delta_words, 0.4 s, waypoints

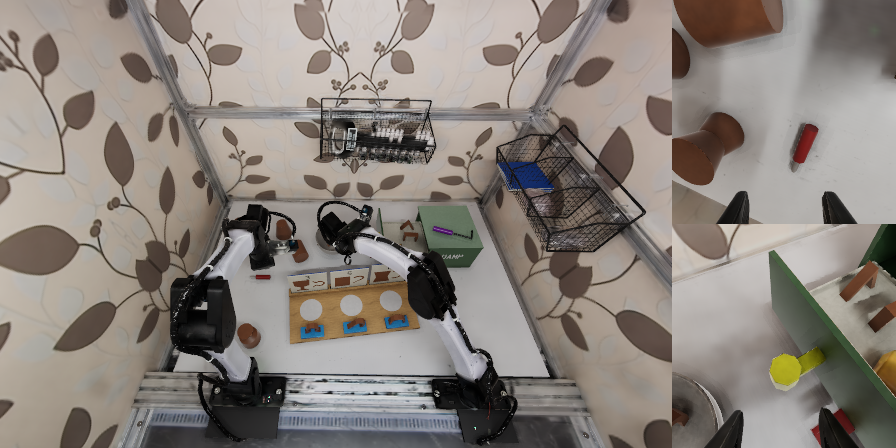R 94 778 583, 41 63 66, 86 -3 -51, 46. L -238 778 485, -4 97 26, 25 26 -93, 44. Camera 898, -1 77 63, 100 1 0

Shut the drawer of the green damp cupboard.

R right 17 down 18 away 27 tipaway 4 cw 3 tipright 1 open 1 L left 6 down 17 near 9 tipnear 10 cw 7 tipleft 12 open 1
